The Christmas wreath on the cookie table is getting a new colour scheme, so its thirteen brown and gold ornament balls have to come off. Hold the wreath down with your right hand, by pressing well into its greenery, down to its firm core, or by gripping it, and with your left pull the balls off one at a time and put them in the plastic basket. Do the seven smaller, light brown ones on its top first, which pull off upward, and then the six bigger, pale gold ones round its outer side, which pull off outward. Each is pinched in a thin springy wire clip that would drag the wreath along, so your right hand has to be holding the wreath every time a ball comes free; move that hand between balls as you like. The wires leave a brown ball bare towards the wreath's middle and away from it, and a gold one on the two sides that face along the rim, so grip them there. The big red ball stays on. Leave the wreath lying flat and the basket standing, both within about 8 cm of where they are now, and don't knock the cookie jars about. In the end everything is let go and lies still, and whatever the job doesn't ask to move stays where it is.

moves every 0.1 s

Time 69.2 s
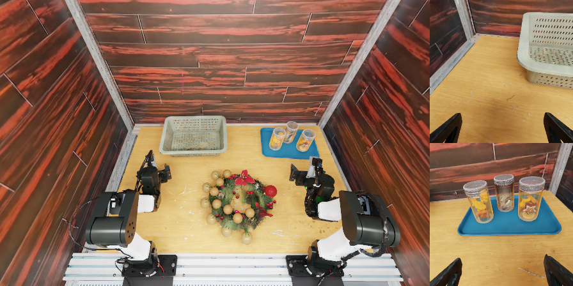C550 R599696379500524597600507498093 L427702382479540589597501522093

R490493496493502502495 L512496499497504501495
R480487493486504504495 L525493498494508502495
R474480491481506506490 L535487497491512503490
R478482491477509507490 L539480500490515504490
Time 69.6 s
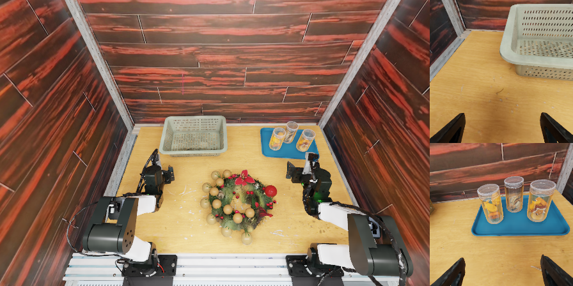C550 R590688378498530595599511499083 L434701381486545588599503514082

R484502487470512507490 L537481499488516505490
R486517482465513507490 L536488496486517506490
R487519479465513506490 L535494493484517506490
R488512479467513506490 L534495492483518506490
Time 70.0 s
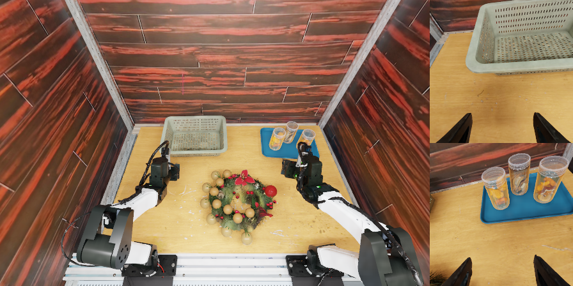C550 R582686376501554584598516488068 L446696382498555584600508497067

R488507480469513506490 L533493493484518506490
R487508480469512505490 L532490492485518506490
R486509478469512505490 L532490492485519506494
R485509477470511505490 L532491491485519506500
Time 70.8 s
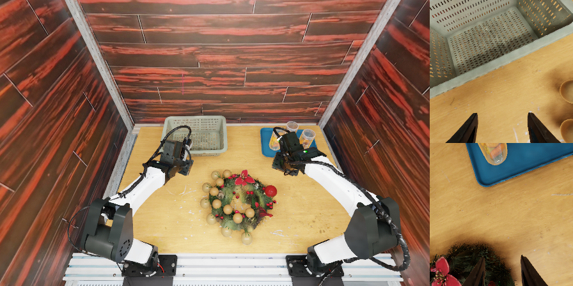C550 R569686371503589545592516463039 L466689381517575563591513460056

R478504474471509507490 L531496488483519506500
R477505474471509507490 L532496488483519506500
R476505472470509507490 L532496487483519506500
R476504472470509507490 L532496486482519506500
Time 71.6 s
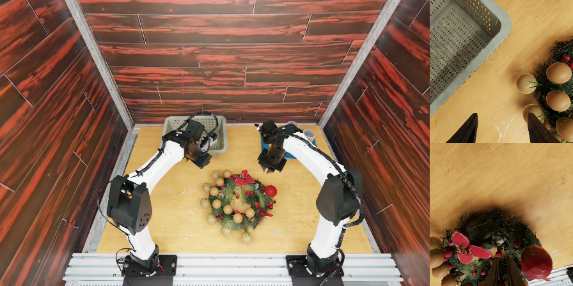C550 R553688364493600502583507445009 L487683379526590535571507430056

R487500478483504502495 L514499486489509503500
R488499481486503502495 L514499488491508503500
R490500483488503502500 L513498490492507502500
R492499485489503501500 L511498491493506502500
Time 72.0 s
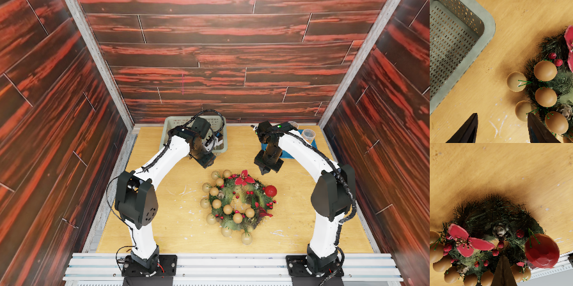C550 R549689362490599493581504442000 L491682377526593527566504425056

R493499486490502501500 L510498492494505501500
R493499488490502500500 L509499492494505501500
R493499487490502500500 L510499493494505501500
R494499488491501500500 L509499494495504501500
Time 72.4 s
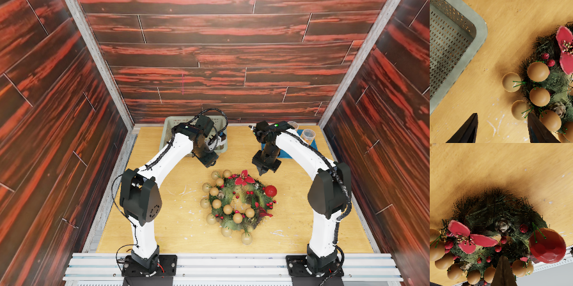C550 R547689361488599488580502440000 L493682377526594524564502423056

R497499488492501500500 L506500494496503501500
R499498489493501499500 L503500494496503500500
R500498490494500499500 L502500495497502500500
R500498491495500499500 L502500497498502500500
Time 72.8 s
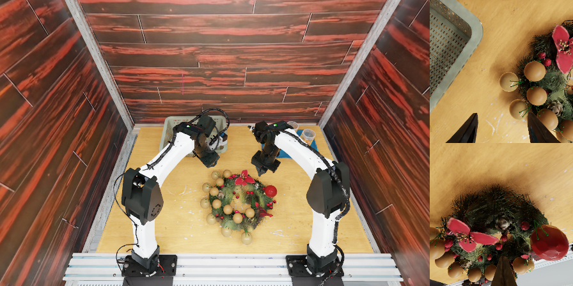C550 R546689360488598486580502440000 L494682376525594522563501422056

R501498491495500499500 L502500497
R501499492496500499500 L502500498
R501499494497500499500 L502500498
R500500496 L501500499
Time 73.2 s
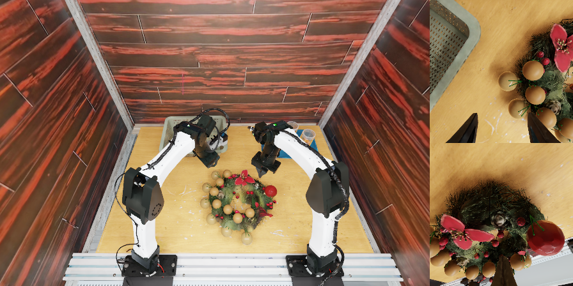C550 R546689358488598482580499440000 L494682375525595520562500421056

hold
hold
hold
hold
R500507499 L508501499
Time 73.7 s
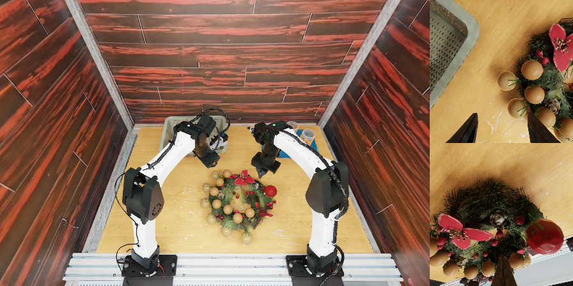C550 R546689358489598482580498440000 L495682375526595520561500421056

R499513498 L516502497
R499523496 L525505495
R498527495 L529507495
R497531498503500501500 L531513496501497500500
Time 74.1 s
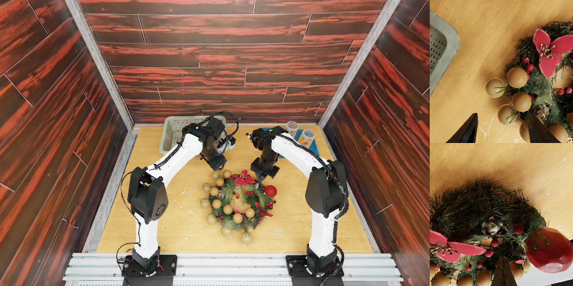C550 R547697355491597477580494440000 L503684372526595517558498419056

R496532501505500502500 L533517499502496500500
R496519505506500503500 L522513503502495500500
R497519507506500503500 L514520505502495500500
R497519508506500503500 L508523506503495500500
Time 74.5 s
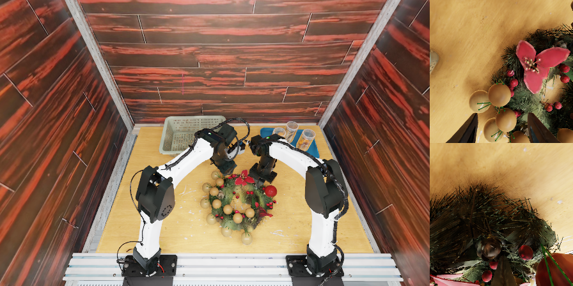C550 R546705354490597478580495440000 L512689369527595516558498418056

R498524505505500502500 L506527506503495500500
R499517504504500502500 L503522505502496500500
R500516503 L502518506502497500500
R500517502 L500517507503497500500
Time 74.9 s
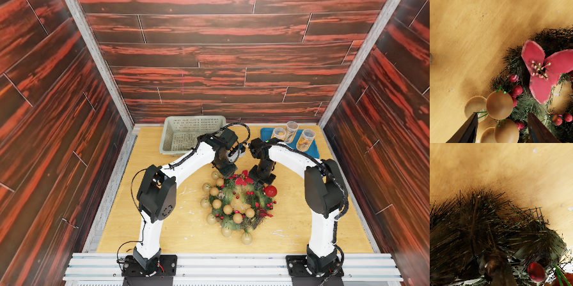C550 R546709355489597480580497440000 L513695370527595518559498419056

R501520503 L499519505502497500500
R501522503 L498519504501497501500
R501524502 L498516504502497501500
R502526501 L498515505502497501500
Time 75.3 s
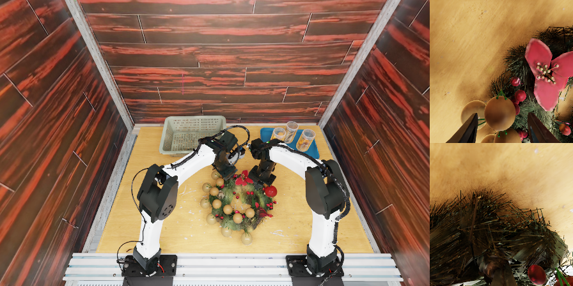C550 R546709355488598482580499440000 L513699370527595518559498420056

R502529501 L497515503502497501500
R502531501 L498514503501497501500
R501532501 L498513503
R501532501 L498510503
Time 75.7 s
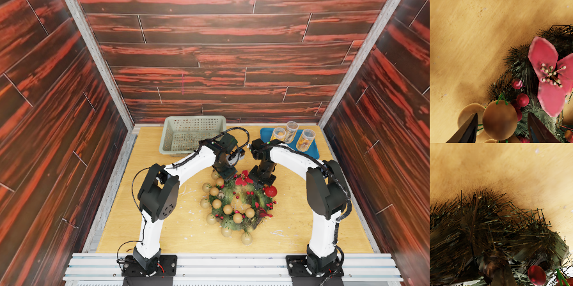C550 R546709355487598482580500440000 L513701371527595518560498420056

R501532501 L497509502
R501532501 L496507502
R501532501 L496507502
R501532501 L496507502
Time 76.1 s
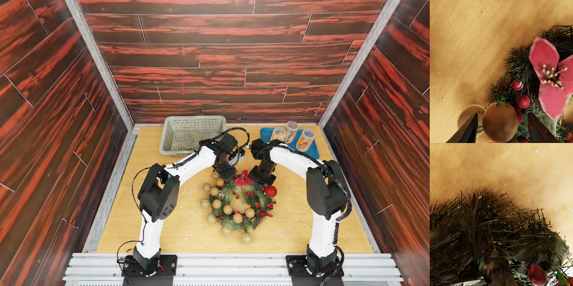C550 R546709355487598482580500440000 L513701371527595518560498420056

R501532501 L496507502
R501532501 L496506501
R501532501 L497504501
R501532501 L499502501
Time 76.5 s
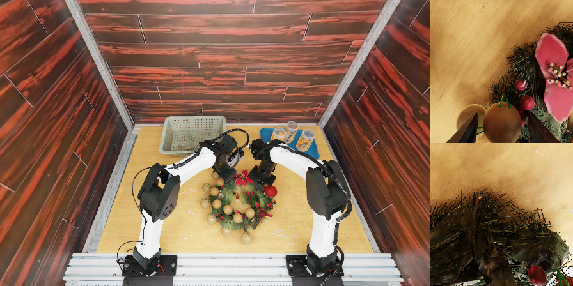C550 R546709355487598482580500440000 L513703371526595519561499421056

R501532501
R501532501
R501532501
R501532501
R501531501 L500500499500501500495
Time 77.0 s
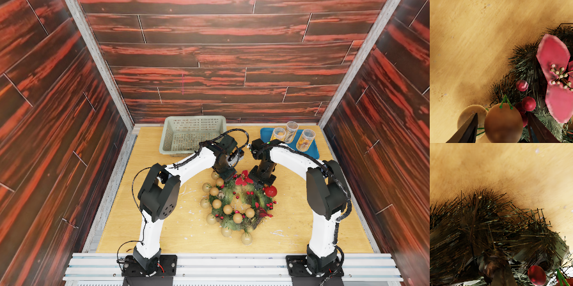C550 R546709355487598482580500440000 L513703371525595519562500421055

R501532501 L500500499500501500495
R501532501 L500500500500501500490
R501532501 L500499500500501500490
R501532501 L500499500501500500490
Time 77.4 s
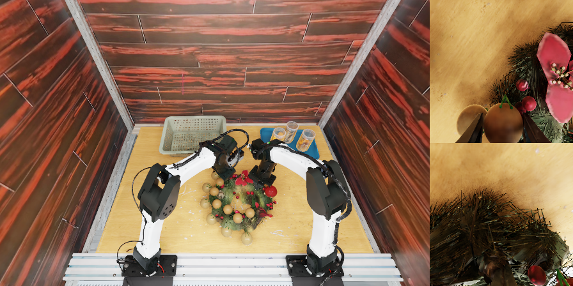C550 R546709355487598482580500440000 L512703371525595519562500421042

R501532501 L500499500501500500490
R501532501 L500499500500500500490
R501532501 L500498500500500500490
R501532501 L500498500500500500495
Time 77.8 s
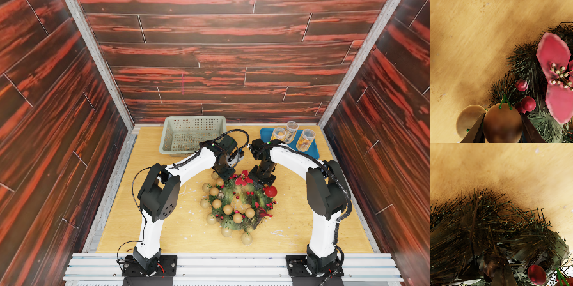C550 R546709355487598483580500440000 L513703371525595519561500421037

R501532501 L500498500500500500495
R501532501 L500490501500500500495
R501532501 L500481501500500500505
R501532501 L500467502501499499500
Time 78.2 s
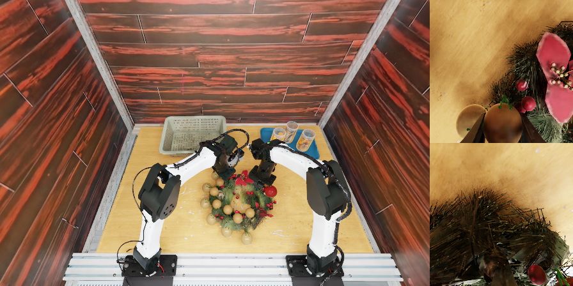C550 R546709355487598483580500439000 L512703371524595518562499421037

R501532501 L500454503502499498500
R501532501 L494446518506494496500
R502532501 L488444530508490495500
R502532501 L479459537509486495500
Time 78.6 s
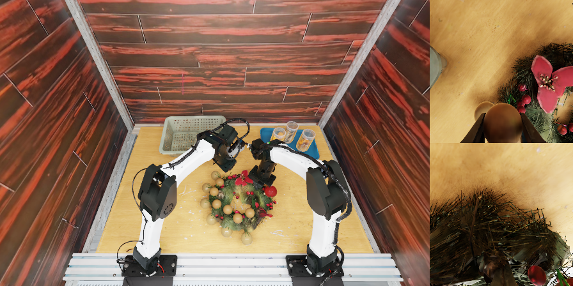C550 R545709355486598483580500439000 L513690377527593525565501424037

R502532501 L474472541509484495500
R502532501 L476485540508484495500
R502532501 L481487543510485494500
R502532501 L484487547512484493500
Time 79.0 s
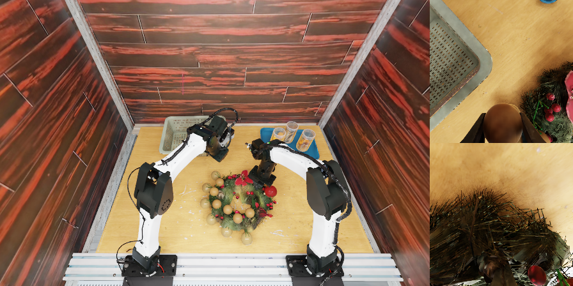C550 R545709355486598483580500439000 L504686388525590535576504435037

R502532501 L487490547512485493500
R502532501 L487492549512484493500
R502532501 L486492551513484492500
R502532501 L487490548513485493500
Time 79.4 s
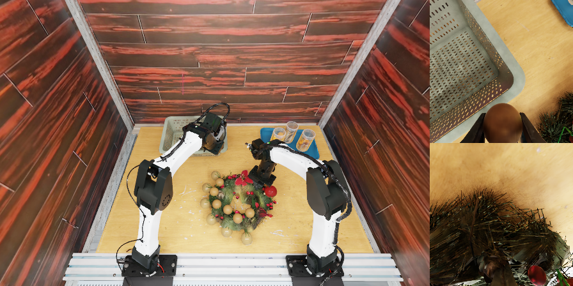C550 R545709355486598483580500439000 L499687400523586546585505447037

R502532501 L487491549514484492500
R502532501 L488492551514484492500
R502532501 L489493549513485492500
R502532501 L490498551513484493500
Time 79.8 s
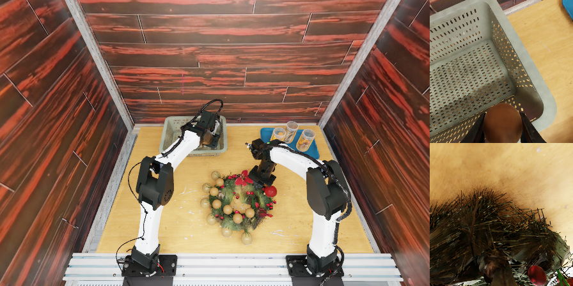C550 R545709355486598483580500439000 L495689412520580556591505460037

R502532501 L490502551514484493500
R502532501 L491504552515484492500
R502532501 L494510549514485493500
R502532501 L496513547514485493500
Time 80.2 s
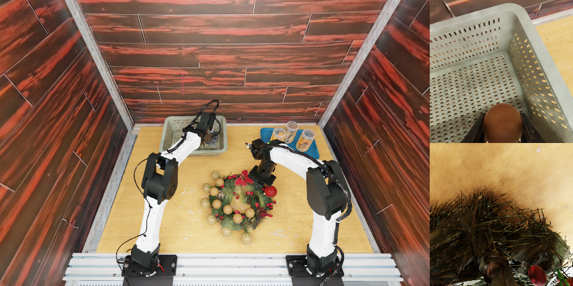C550 R545709355486598483580500439000 L493697424515575565596505473037

R502532501 L499515546514485493500
R502532501 L500505535513489494500
R502532501 L501506534511492494500
R502532501 L501505534510494495500
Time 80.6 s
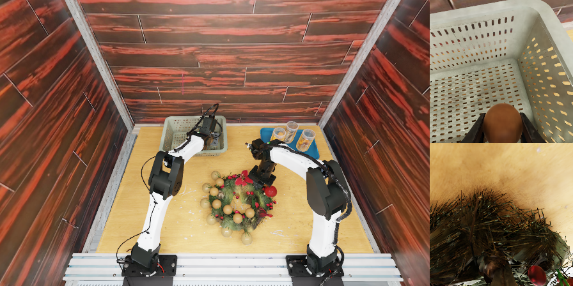C550 R545709355486598483580500439000 L493705432511571570598503481037

R502532501 L502509536509495496500
R502532501 L500509529507495497500
R502531501 L498509523505496497500
R502532501 L498504521505497497500
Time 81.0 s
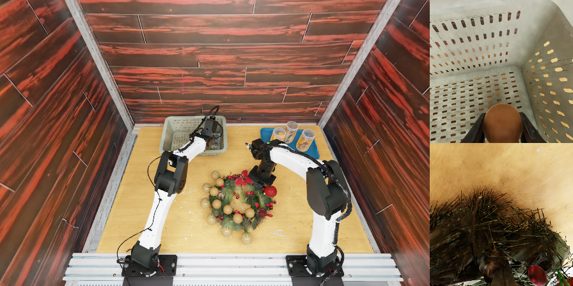C550 R545709355486598483580500439000 L494712438510569572599502484037

R502532501 L499500522506497497500
R502532501 L498500521506498498500
R502531501 L498500517505498498500
R502532501 L498499515504498498500
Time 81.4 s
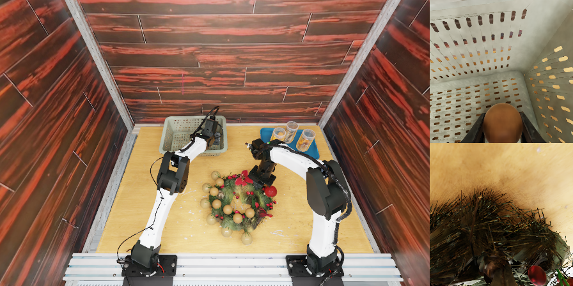C550 R545709355486598483580500439000 L494715441510568573599502484037

R502532501 L498498514504498498500
R502532501 L498498515504498498500
R502532501 L498500514504498498500
R502531501 L498502513503498499500
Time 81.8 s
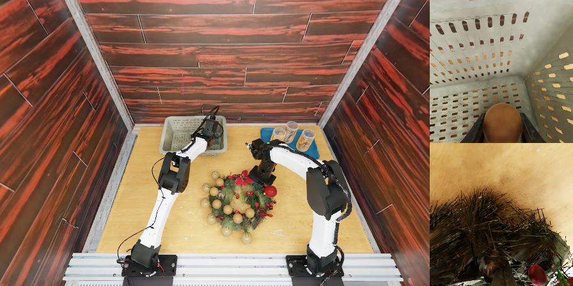C550 R545709355486598483580500439000 L495716444510567574599502485037

R502532501 L497500510503499499500
R502532501 L497497509503499499500
R502532501 L496495507503499499500
R502532501 L497495507503499499500
R502532501 L497494507503499499500
R502532501 L497495507503499499500
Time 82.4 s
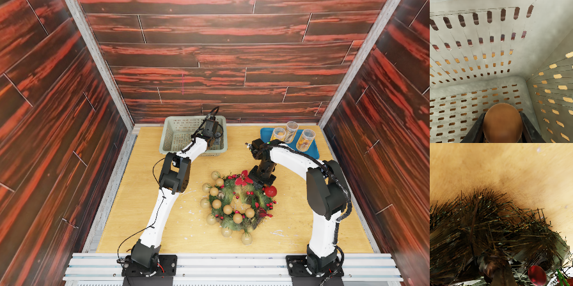C550 R545709355486598483580500439000 L495717444510567574599502485037

R502532501 L497495507503499499500
R502532501 L499495506
R502532501 L500496504
R502532501 L501498502
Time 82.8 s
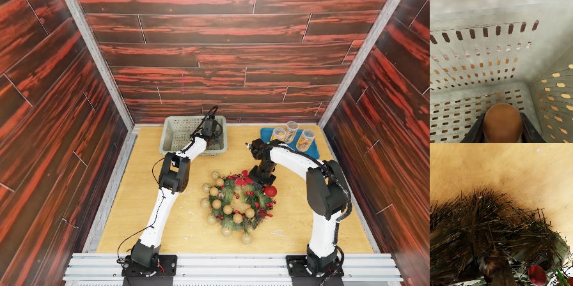C550 R545709355486598483580500439000 L494716446510565575599501486037

R502532501
R502532501
R502532501
R502532501
R502532501
R502532501
R502532501 L501500499500500500514
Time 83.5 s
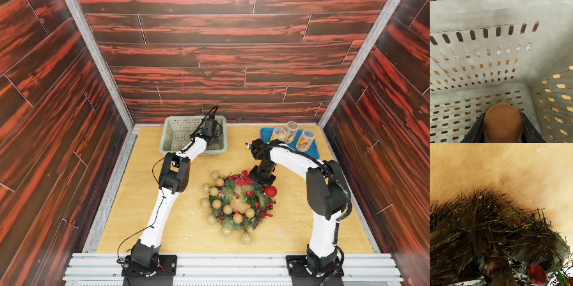C550 R545709355486597483580500439000 L494716446510565575599501486039

R502532501 L501500499500500500510
R502532501 L501500499500500500506
R502532501
R502532501
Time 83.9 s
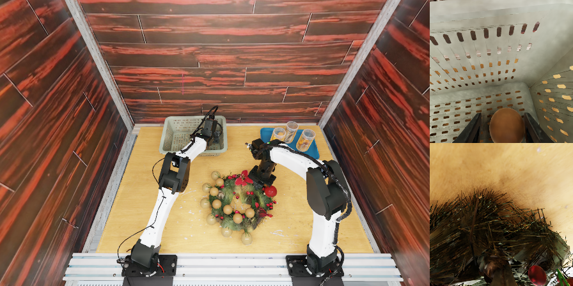C550 R545709355486597483580500439000 L494716446510565576599501486048

R502531501
R502531501
R502532501 L499493494
R502532501 L498485489
R502532501 L497472481
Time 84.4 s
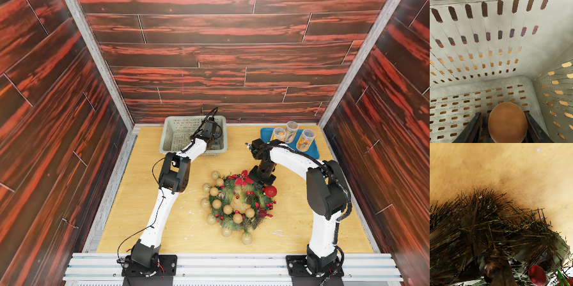C550 R545709355486597483580500439000 L493720444509567574599502486048

R502532501 L497449479
R502532501 L497425473501501499508
R502532501 L499415468499503499508
R502532501 L500434474499503499505
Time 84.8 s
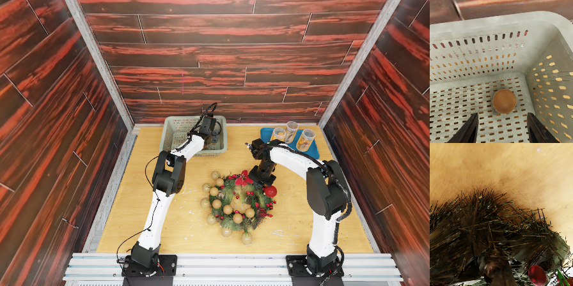C550 R545709355486597483580500439000 L492703438509567574599502486055

R502532501 L500447463494504501500
R502532501 L501462450489506502500
R502532501 L503474440485507504500
R502532501 L506473439487508503500
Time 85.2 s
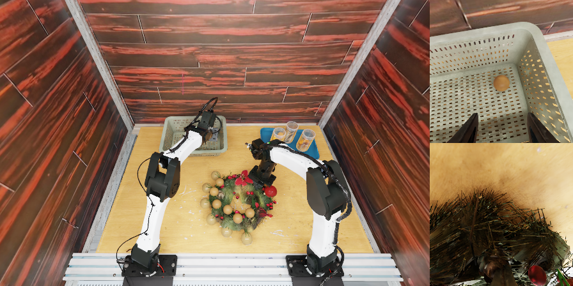C550 R545709355486597483580500439000 L492693427510572569598503482055

R502532501 L507473443489508502500
R502532501 L507480443489507502500
R502532501 L507486443488507502500
R502532501 L507490442488507502500
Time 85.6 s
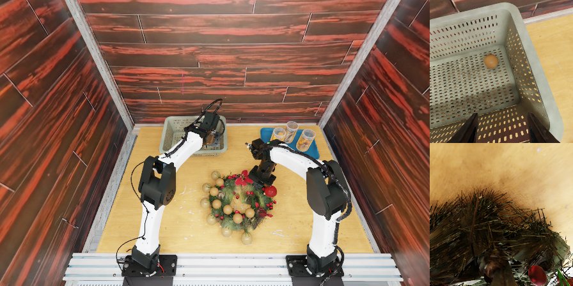C550 R545709355486597483580500439000 L495689412512578561597504475055

R502532501 L507491442487507502500
R502532501 L506490442488506502500
R502532501 L506490442488506502500
R502532501 L505491440488505502500
